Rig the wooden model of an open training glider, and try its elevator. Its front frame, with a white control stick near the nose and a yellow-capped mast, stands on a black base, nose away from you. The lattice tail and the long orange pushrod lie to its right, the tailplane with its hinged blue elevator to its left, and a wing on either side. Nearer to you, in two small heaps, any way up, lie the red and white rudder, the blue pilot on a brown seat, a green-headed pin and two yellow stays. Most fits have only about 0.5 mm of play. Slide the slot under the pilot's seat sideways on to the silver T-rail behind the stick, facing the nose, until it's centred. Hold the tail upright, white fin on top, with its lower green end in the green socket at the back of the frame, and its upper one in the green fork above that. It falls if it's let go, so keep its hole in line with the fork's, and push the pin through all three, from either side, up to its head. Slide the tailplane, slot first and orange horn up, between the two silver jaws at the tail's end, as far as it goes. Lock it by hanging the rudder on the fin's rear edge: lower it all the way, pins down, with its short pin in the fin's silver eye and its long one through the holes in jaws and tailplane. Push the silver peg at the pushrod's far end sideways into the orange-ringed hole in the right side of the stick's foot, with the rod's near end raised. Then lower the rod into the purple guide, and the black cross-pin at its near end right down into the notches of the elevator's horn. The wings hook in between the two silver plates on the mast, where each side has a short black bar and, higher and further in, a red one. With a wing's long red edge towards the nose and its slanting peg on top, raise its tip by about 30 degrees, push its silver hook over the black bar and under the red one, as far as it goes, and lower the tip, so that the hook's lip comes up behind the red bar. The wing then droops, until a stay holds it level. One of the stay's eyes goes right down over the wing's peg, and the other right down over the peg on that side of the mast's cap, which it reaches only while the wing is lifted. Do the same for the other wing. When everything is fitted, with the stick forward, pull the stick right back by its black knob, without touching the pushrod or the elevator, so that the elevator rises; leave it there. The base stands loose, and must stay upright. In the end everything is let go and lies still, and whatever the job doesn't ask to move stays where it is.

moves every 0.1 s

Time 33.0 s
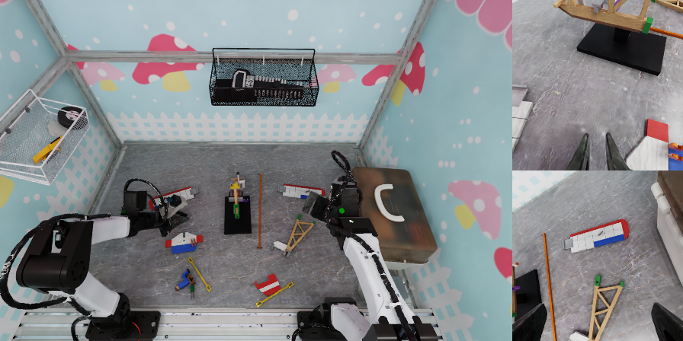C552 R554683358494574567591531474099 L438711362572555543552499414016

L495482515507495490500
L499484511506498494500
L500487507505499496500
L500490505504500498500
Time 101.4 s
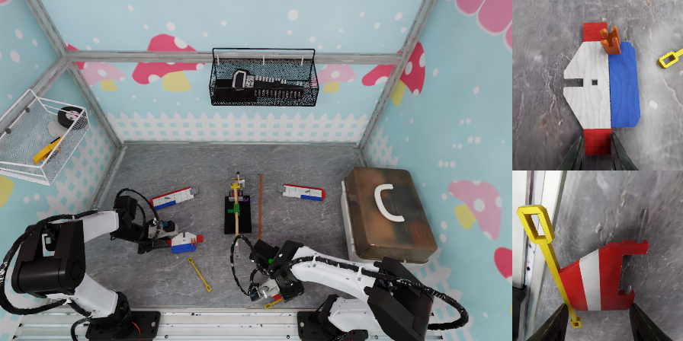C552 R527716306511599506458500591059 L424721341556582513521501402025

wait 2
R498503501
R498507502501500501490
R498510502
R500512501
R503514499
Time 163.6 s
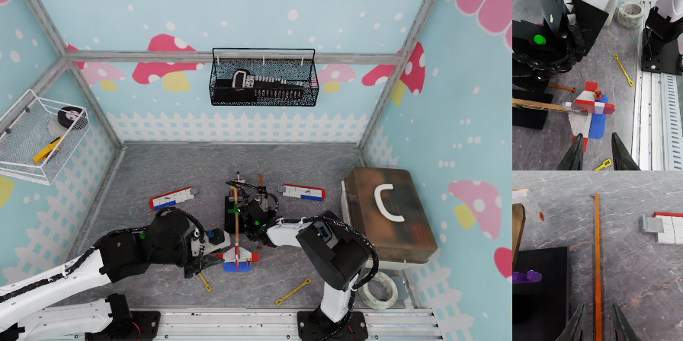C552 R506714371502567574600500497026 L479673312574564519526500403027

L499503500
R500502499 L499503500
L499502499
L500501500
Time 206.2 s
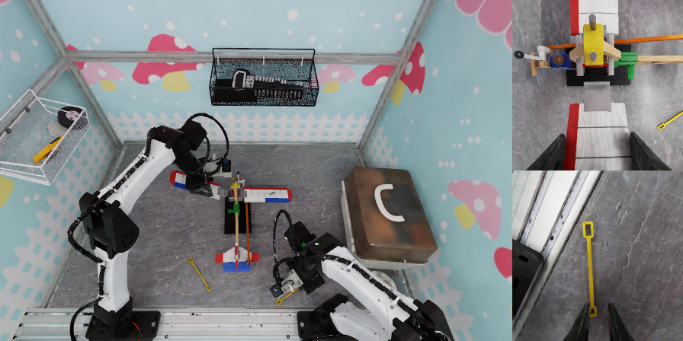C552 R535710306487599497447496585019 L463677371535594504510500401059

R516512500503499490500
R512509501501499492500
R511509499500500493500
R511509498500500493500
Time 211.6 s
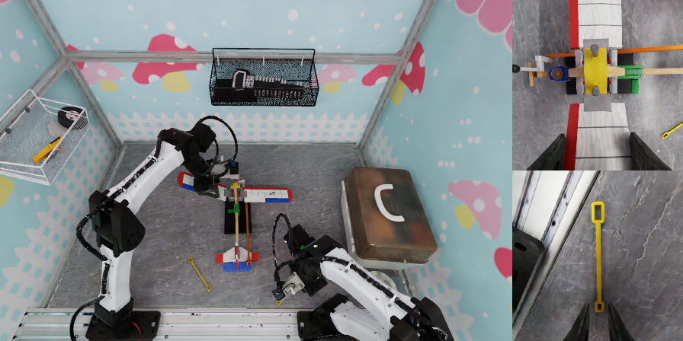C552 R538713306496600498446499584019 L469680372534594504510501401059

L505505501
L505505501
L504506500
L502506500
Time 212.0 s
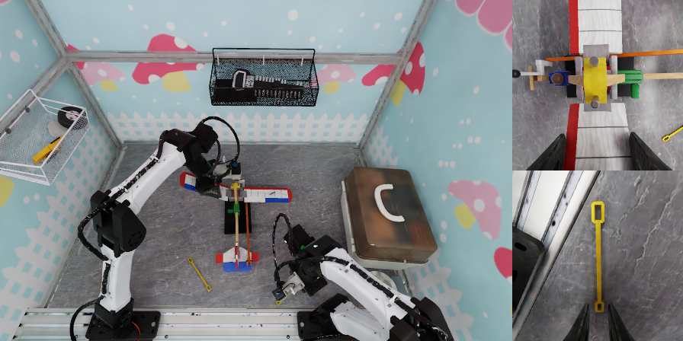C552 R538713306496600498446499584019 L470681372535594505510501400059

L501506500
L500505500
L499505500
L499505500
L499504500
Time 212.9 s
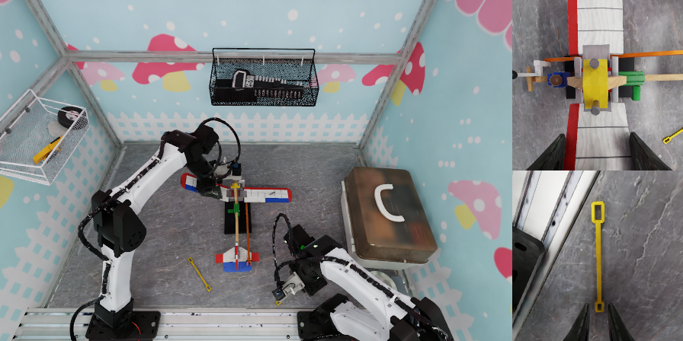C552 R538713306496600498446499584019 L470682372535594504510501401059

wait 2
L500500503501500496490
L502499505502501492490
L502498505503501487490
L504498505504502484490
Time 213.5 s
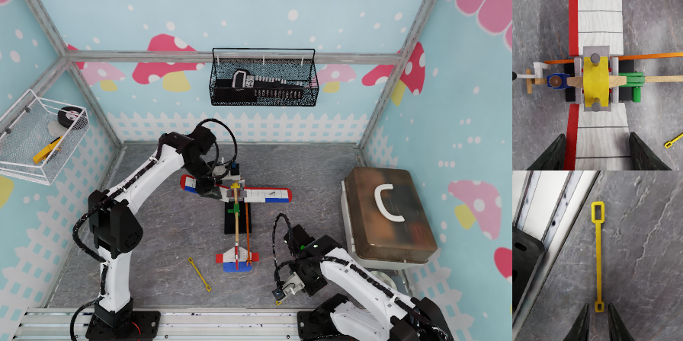C552 R538713306496600498446499584019 L470683372541591504510500401059

L504499505504502482490
L504499504504502482490
L504499504504502481490
L504499504505503481490
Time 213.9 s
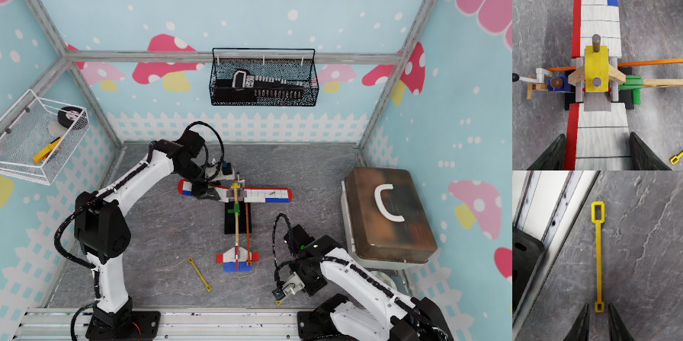C552 R538713306496600498446499584019 L469684372553584505511499401059

L503499504505503482490
L503499504505502484490
L503499504505502486490
L502498504505501488490
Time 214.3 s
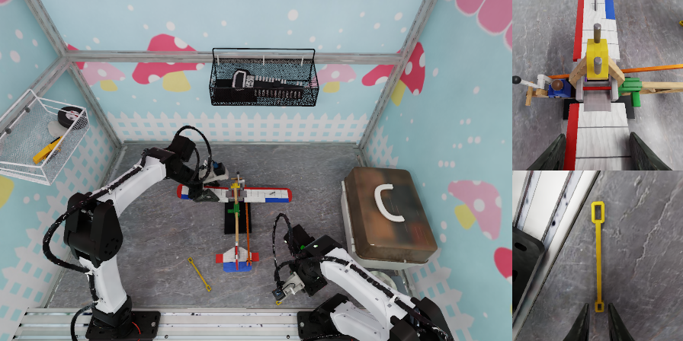C552 R538713306496600498446499584019 L469686372567574505511497401059

L501498504505501489490
L501498504506501490490
L500498504506501490490
L500498504506501490490
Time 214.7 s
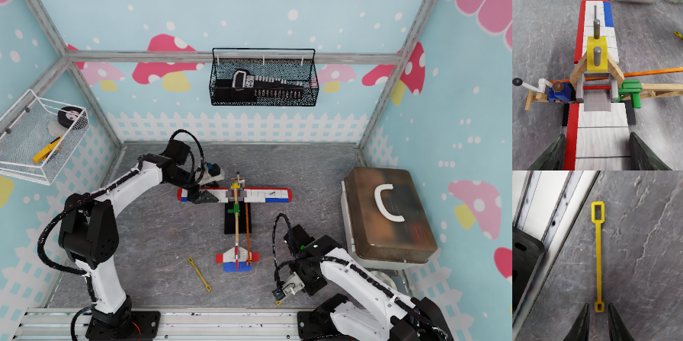C552 R538713306496600498446499584019 L468687372575566506510497401059

L500497504505501490490
L500497504505500490490
L499498504505500490490
L499498503505500490490
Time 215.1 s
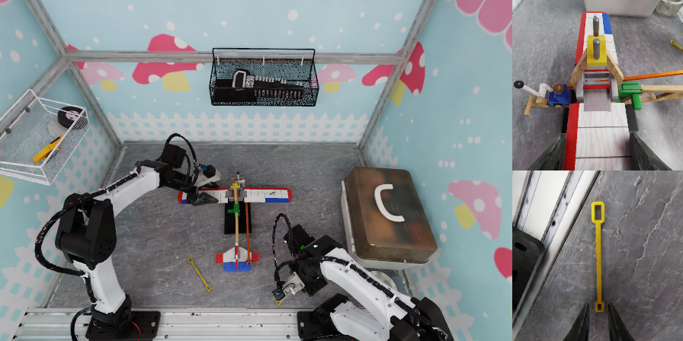C552 R538713306496600498446499584019 L468688372582557506509497400059

L498499503503499493490
L498501501502499496490
L497501501
L497501501
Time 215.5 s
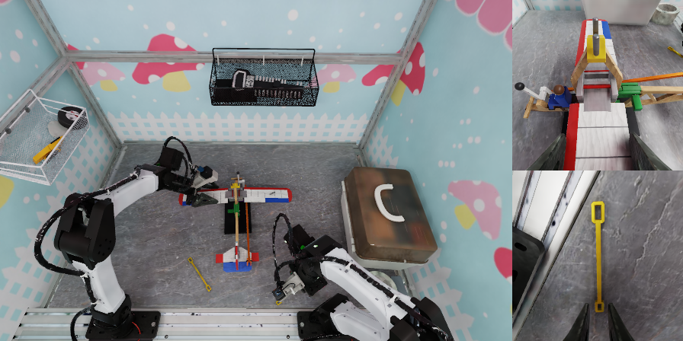C552 R538713306496600498446499584019 L468689372585552506509497400059

L497500501
L497500501
L497500501
L497500501
L497500500
L498500500
L498500500
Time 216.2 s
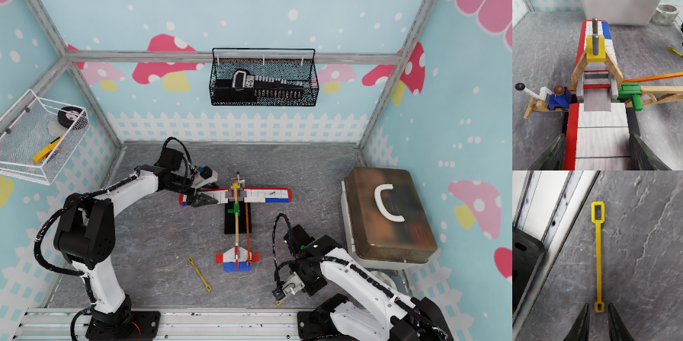C552 R538713306496600498446499584019 L468689372586551506509498400059

L497500500
L497500501
L498499500
hold
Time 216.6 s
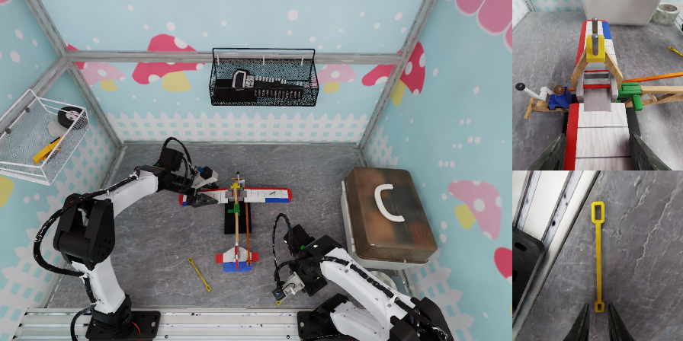C552 R538713306496600498446499584019 L468689372585552507509499400059

hold
hold
hold
hold
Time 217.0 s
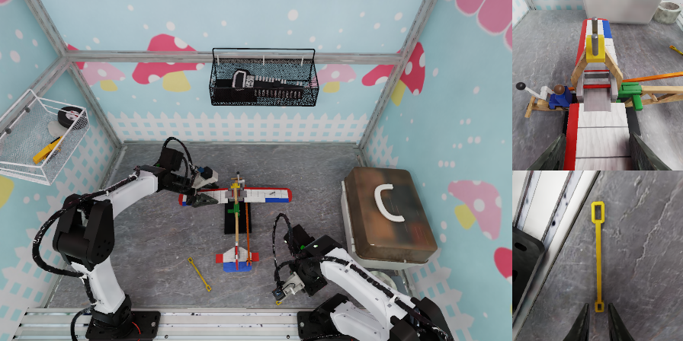C552 R538713306496600498446499584019 L468689372585552507509499400059

hold
L500500499500500500532
L500500499500500499532
L501498499500501498521
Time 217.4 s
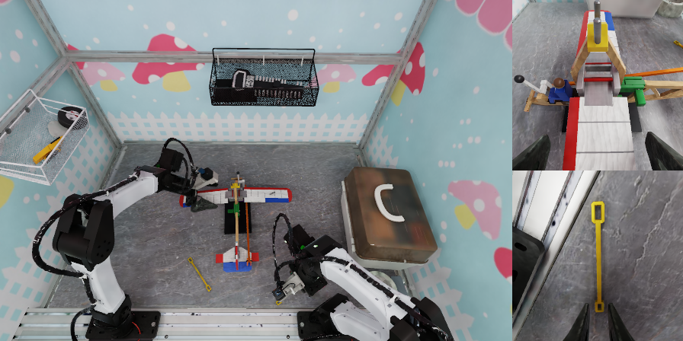C552 R538713306496600498446499584019 L467691372583555508511499401090

L503494499500501497500
L503492500501502496500
L503493500501501496500
L503493500501502497500
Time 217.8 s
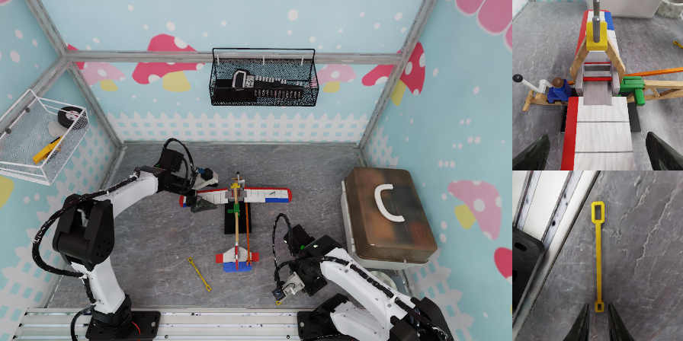C552 R538713306496600498446499584019 L467691372583555508511498401090

L503493500501501497500
L502494500
L502495501
L501496501
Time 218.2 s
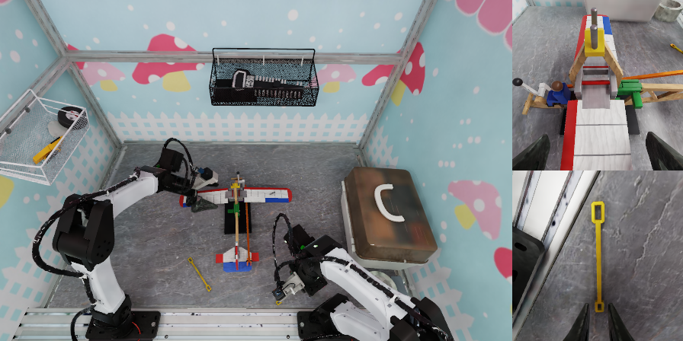C552 R538713306496600498446499584019 L467690371584553507510498401090

L501497501
L500497501
L500498501
hold
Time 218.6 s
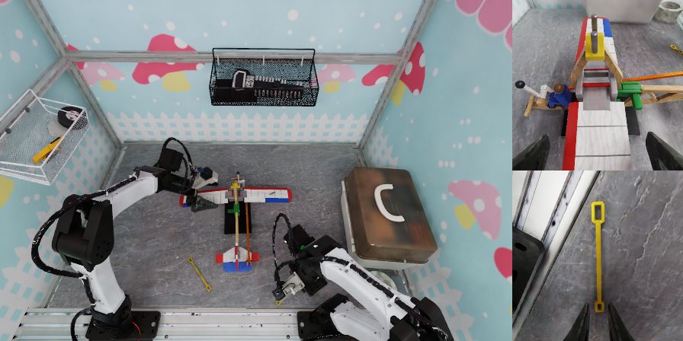C552 R538713306496600498446499584019 L468689371585553508510499401090

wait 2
R499507501
R498513501501500501500
R498516501
R498514501
R497511503
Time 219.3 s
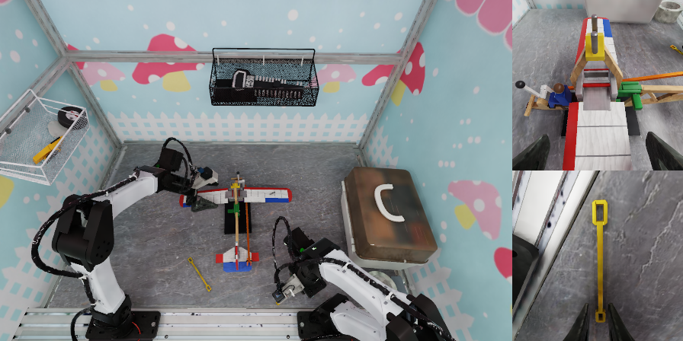C552 R538716306495600498446499584019 L468689371585553508510499401090

R497511502
R498510501
R499510500
R499510500
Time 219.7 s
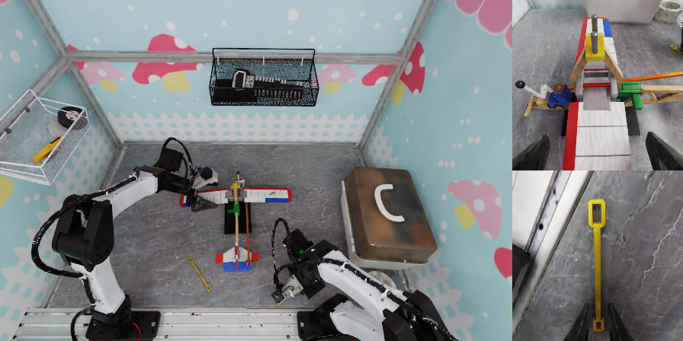C552 R538719306495600499445498584019 L468689371585553508510499401090

R499510499499500500500
R499507499
R499505500
R499503499
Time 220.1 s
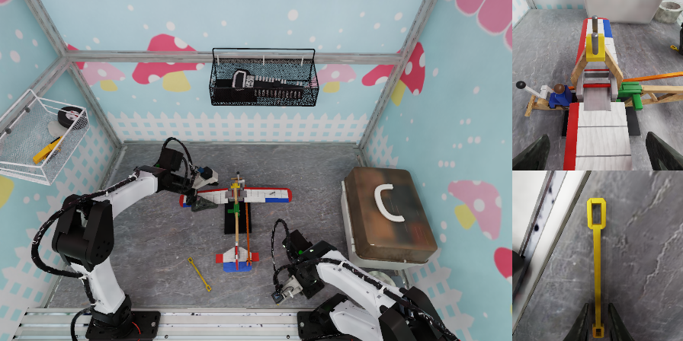C552 R538720306495600498445499584019 L468689372585553508510499401090

R500503499
R500503498
R500503498
R500502498
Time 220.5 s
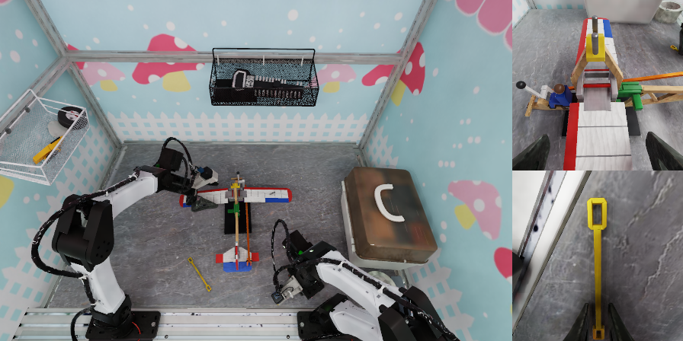C552 R538721306495600498445499584019 L468689372585553508510499401090

hold
hold
hold
R500501499500501500481
R500500500500500500481
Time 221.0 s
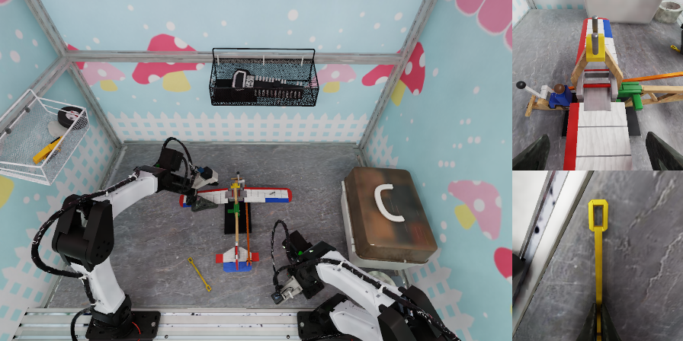C552 R538721306495600498446499584005 L468689372585553508510499401090

R500500500500500500495
hold
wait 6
R500488501 L494491500
R499477502500501500497 L488482499
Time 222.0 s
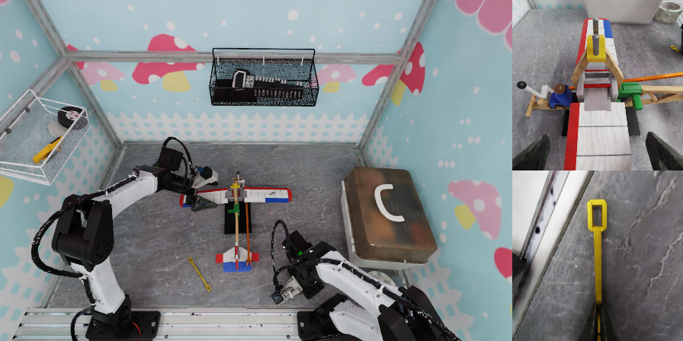C552 R538720306495600498446499584004 L467688372585553508511498401090

R492458514497504504497 L479474486503504507460
R486444527494508508497 L473471470506507514460
R484440540491511512497 L471482448509515524460
R485444543489511514497 L470496433511520531467
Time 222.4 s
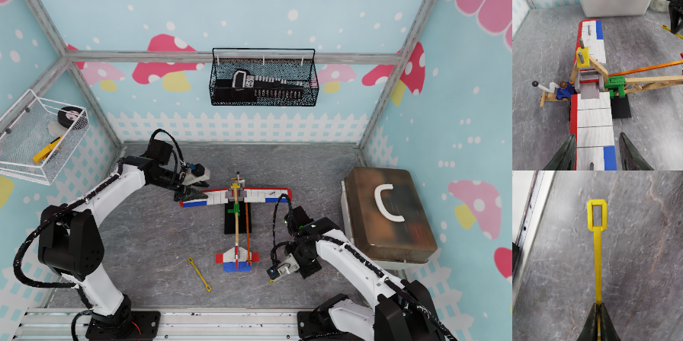C552 R533705318486599496455497589004 L460678366578562509505509401033

R487449546489511516497 L466513425509526536478
R487451548490511518497 L464522422508530539494
R487454552492511519497 L463533422504533540500
R486456555493512520497 L462539424503535540500
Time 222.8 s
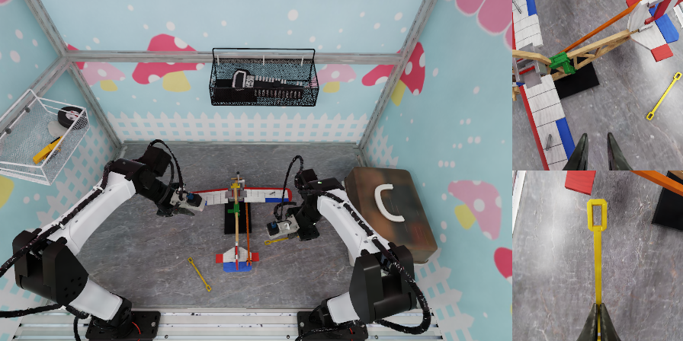C552 R529691338469595494469496595004 L452679346554584501474518405019

R482461557493512521497 L469550433502535538500
R480465560493512521497 L475558440502535536500
R476470561493513522497 L488567453503531531500
R474473562492514522497 L497570465505526526500
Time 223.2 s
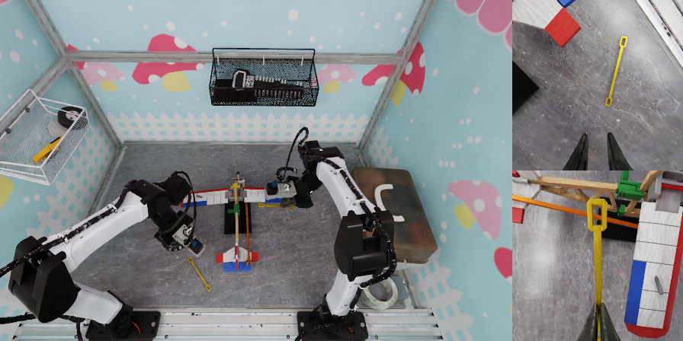C552 R523682361450587496481494598004 L449695327523597490439506421019

R475480553492513520497 L502562477507519519500
R477485545492512519497 L504554485508514514500
R480493524493508513497 L501543491506509511500
R483498512495506509497 L499534493505506509500
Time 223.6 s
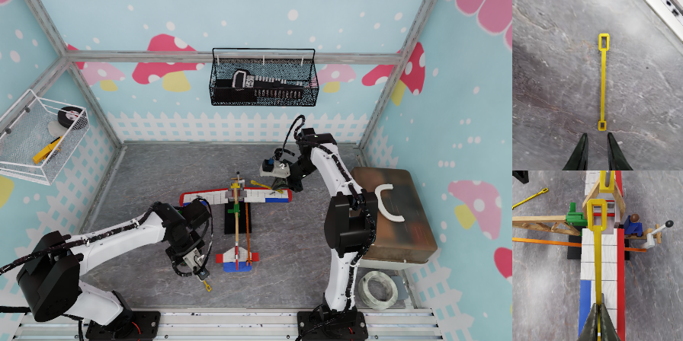C552 R517681374438579496491497600004 L452708322511599494426504433019

R489497505498504506497 L497522496502503506500
R492496503499503504497 L494516495500501505500
R495497501499501503497 L492513494499500505500
R497496500 L491512492497500506500
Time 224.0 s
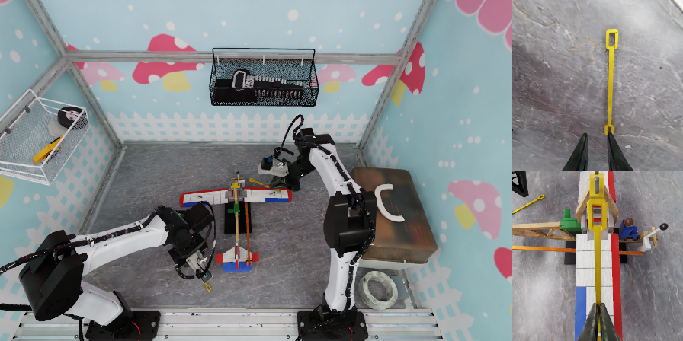C552 R515681375436577497494498600004 L453710323510599498425507434019

R497496500 L490512491497500506500
R497497500 L491511491496501506500
R498497500 L492510491497501505500
R499498500 L494506494497500504500
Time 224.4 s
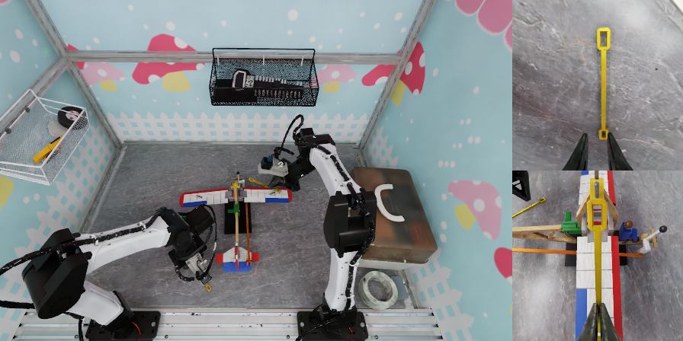C552 R515681375435576497494499600004 L452713322507600497425504434019

L496503496
L498501498
L498500498
hold
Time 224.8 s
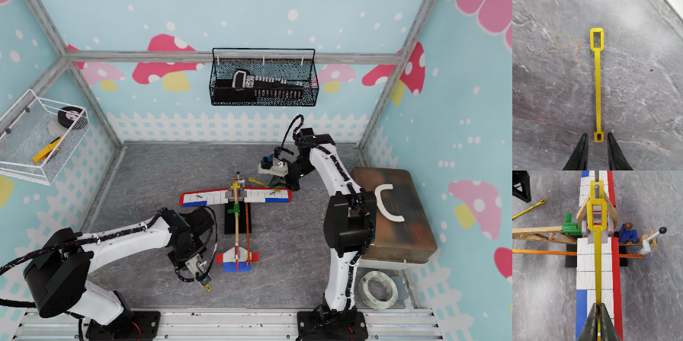C552 R514680375435576497494499600004 L451713321505600495425501434019

hold
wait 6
R499502501
R497503501
R495504500
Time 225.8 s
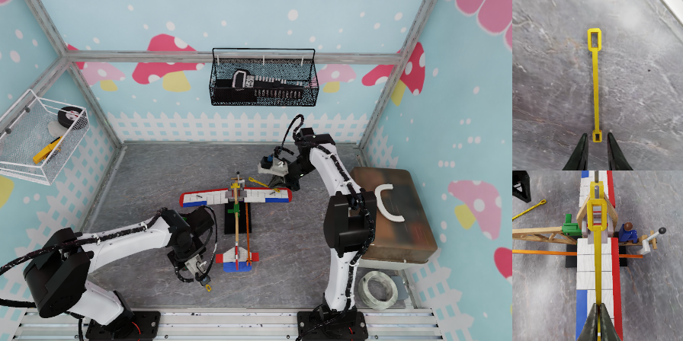C552 R514680375435576497494499600004 L451713321505600495425500434019

R494506499
R495506499
R497506499
R499505499
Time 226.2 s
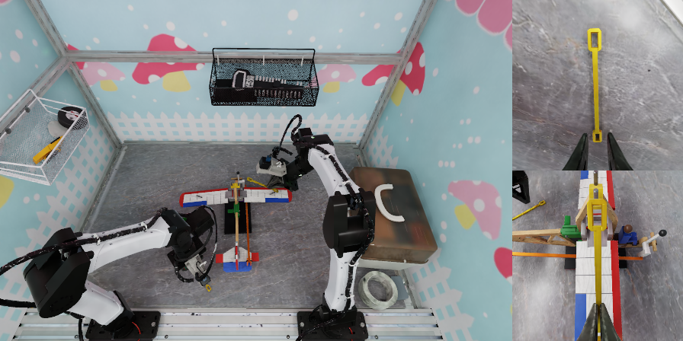C552 R513680375434575497494499600004 L451713321505600495425500434019

R499504499
R499504498
R499504498
R500504498
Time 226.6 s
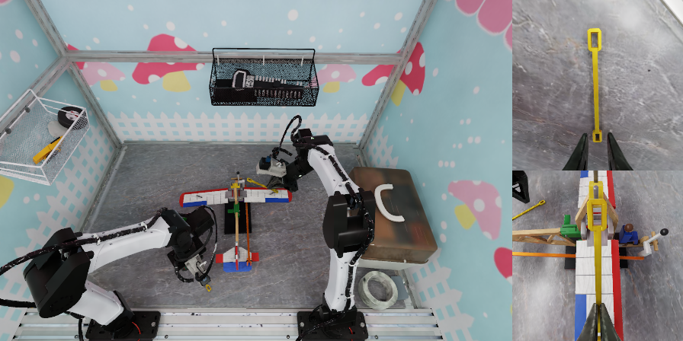C552 R513681375434575497494499600004 L451713321505600495425500434019

hold
hold
hold
hold
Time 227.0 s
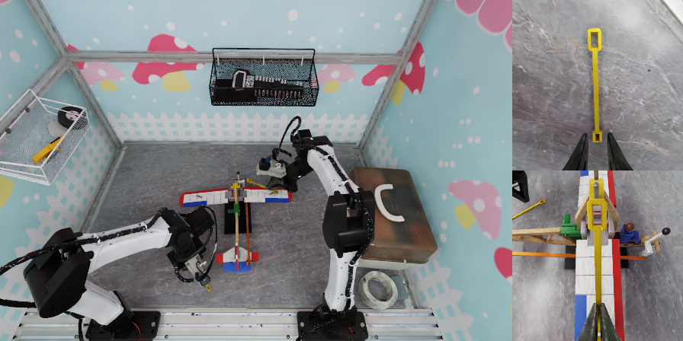C552 R513682375434575497494499600004 L451713321505600495425500434019

hold
hold
R500498500
hold
hold
hold
R500498500
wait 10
R499501501
R498501501500501500497
R497502501
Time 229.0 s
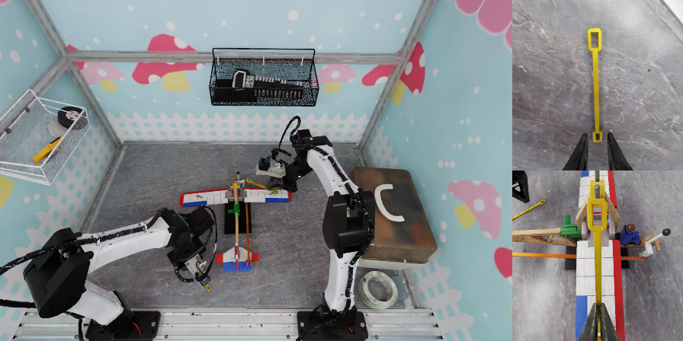C552 R512682375435576497494499600004 L451713321505600495425500434019

R496503502
R496504501
R497506500
R498506499
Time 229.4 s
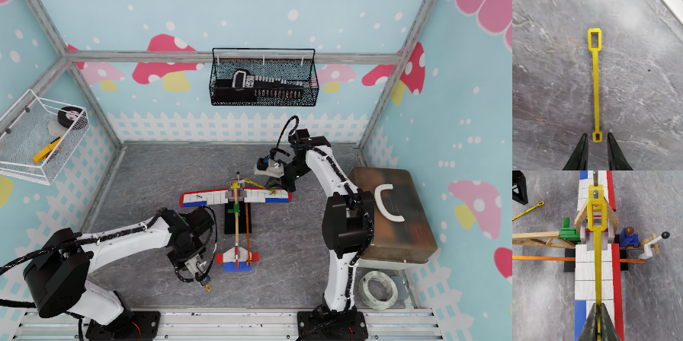C552 R511682375435576498495499600004 L451713321505600495425500434019

R499505499
R500504500
R500504500
R500504500
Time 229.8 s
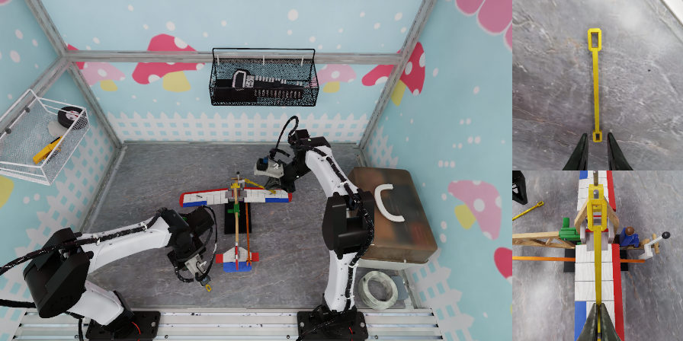C552 R511682375435576498495499600004 L451713321505600495425500434019

R500504500
R500504500
R500502500
hold
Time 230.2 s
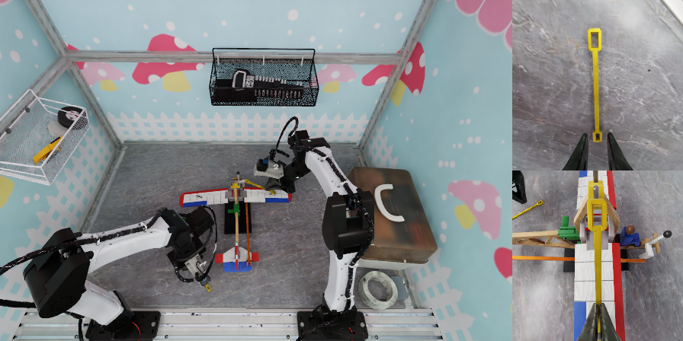C552 R511683375435576498495499600004 L451713321505600495425500434019

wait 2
R499501500
R497502501
R496502501
R495503500
R497504499
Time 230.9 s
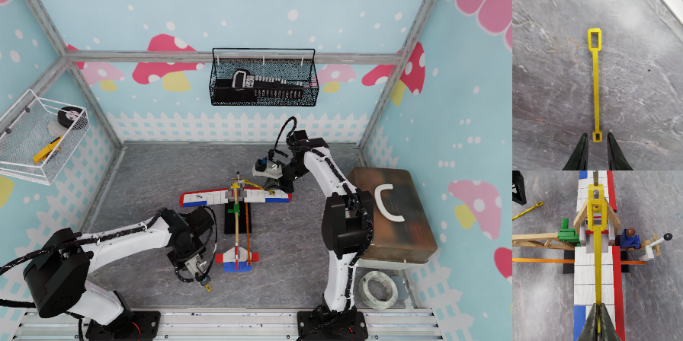C552 R510683375434576498495499600004 L451713321505600495425500434019

R498506498498501499497
R499501498498501495497
R499496497498501492497
R499494497499501490497
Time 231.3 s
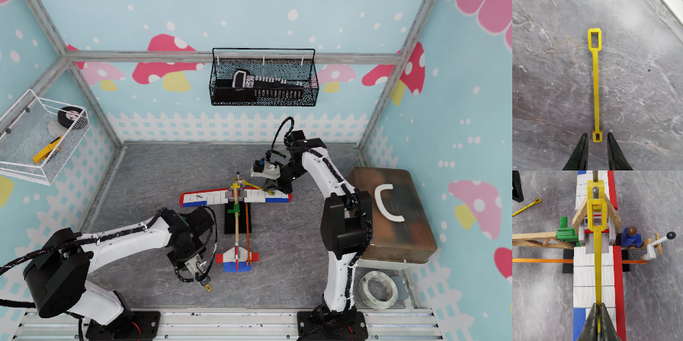C552 R509684375437577498495499600004 L451713321505600495425500434019

R499493497499501490497
R500494498498501490497
R500493499499501490497
R500494500499501490497
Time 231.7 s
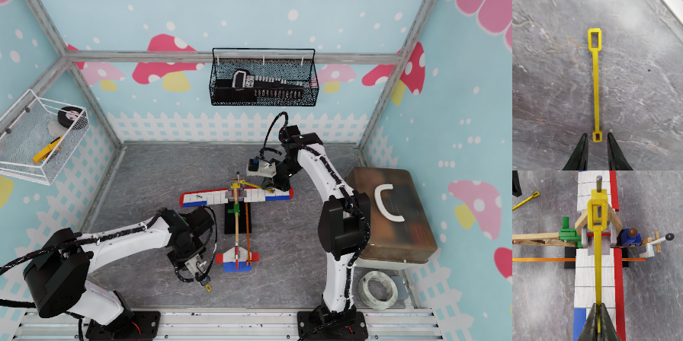C552 R508680374444583499495498600004 L451713321505600495425500434019

R499498499498501489497
R497499501498500490497
R494500503498500492497
R496505503497500494497
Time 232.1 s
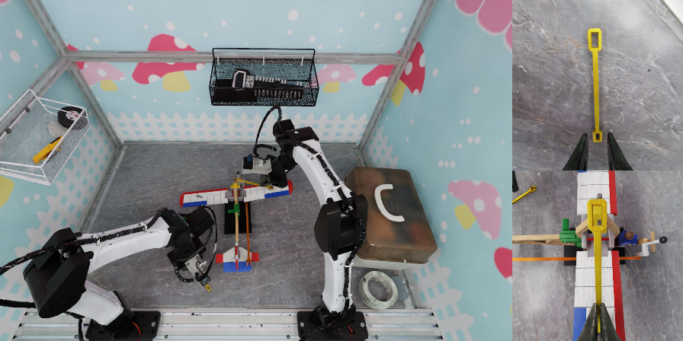C552 R507676374452588501494495600004 L451713321505600495425500434019

R498508502497500496497
R500510502496500497497
R500509503497500498497
R499508504
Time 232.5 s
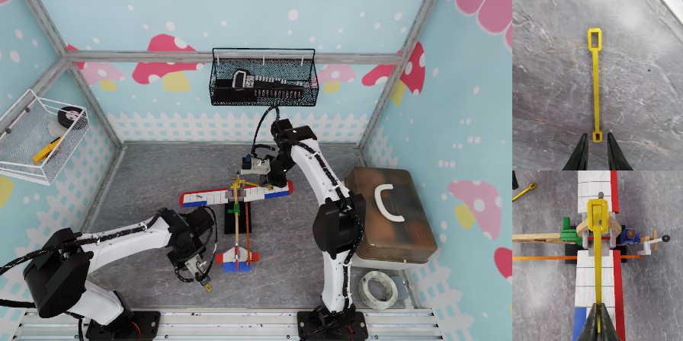C552 R507676374454589500494497600004 L451713321505600495425500434019

R499508504
R499507503
R499504501
hold
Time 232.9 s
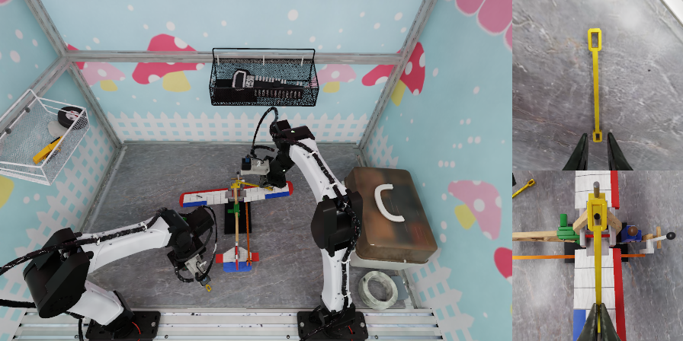C552 R507678374455589499494499600004 L451713321505600495425500434019

R499498501
hold
hold
hold
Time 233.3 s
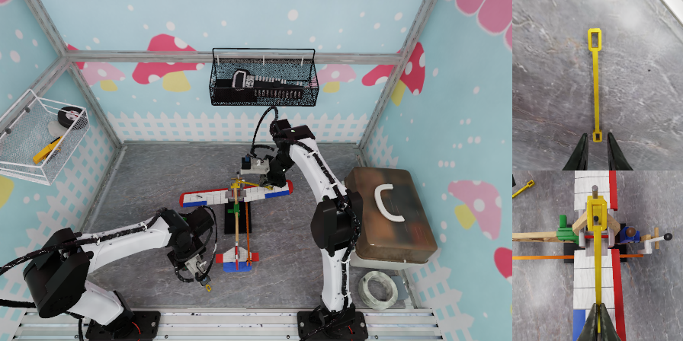C552 R507678375455589499494498600004 L451713321505600495425500434019

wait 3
R500502500
R500504500500500498497
R501506500
R501507500500500497497
R502508500500500496497
R502509500500500496497
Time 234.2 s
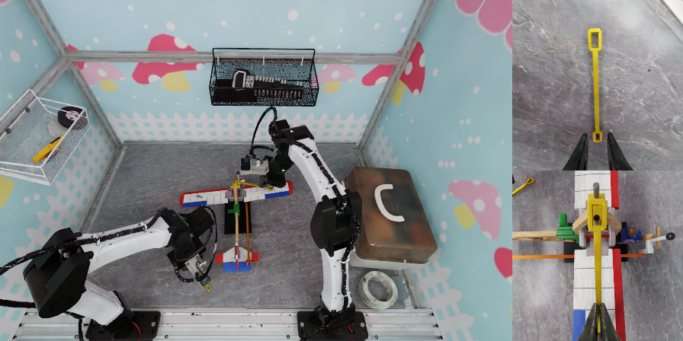C552 R507678375457590499494498600004 L451713321505600495425500434019

R502510500500500496497
R501510499499500496497
R501509499499500497497
R501508499
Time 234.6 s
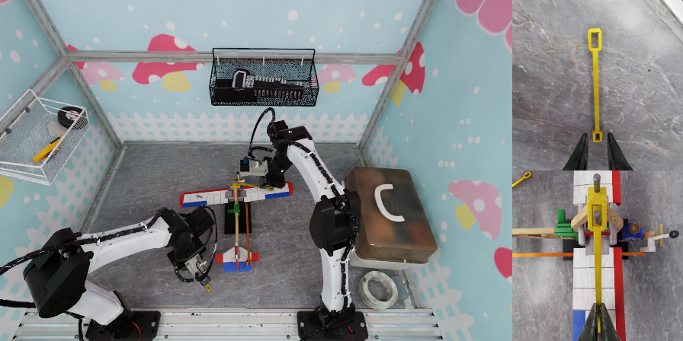C552 R507680375459591499493498600004 L451713321505600495425500434019

R501506499
R501506499
R501506499
R501506499
R500504499
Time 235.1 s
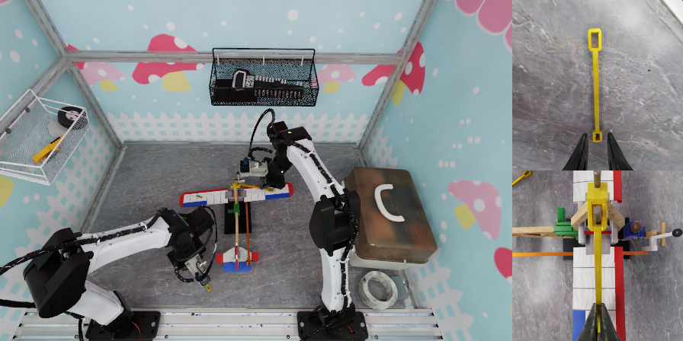C552 R507681374460591498493499600004 L451713321505600495425500434019

R500502500
hold
hold
hold
R500501499500500500516
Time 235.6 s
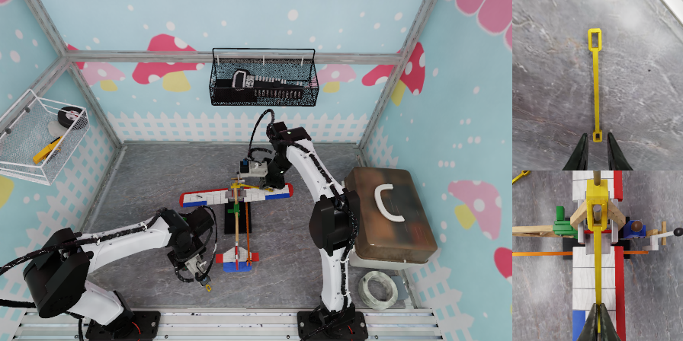C552 R507681374460592498493499600005 L451713321505600495425501434019

R500501499500500500516
R500500500500500500512
R501498501
R502498501
R502498501
R502498501
R501498501
R501498501
R500498501
R500498501
R500498501
R500498501
R500498501
R500498501
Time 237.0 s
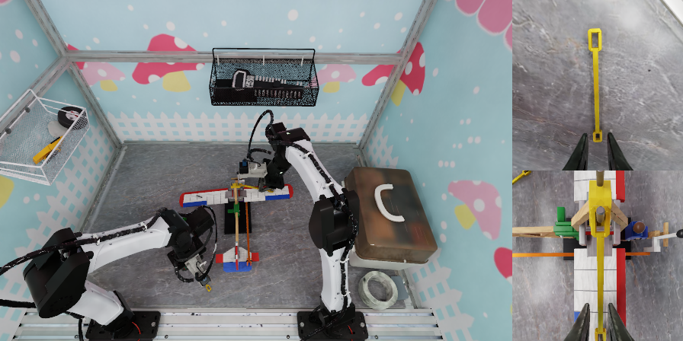C552 R506681374460592498493499600018 L451713321505600495425501434019

hold
hold
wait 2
L501507500
L502512500501501499500
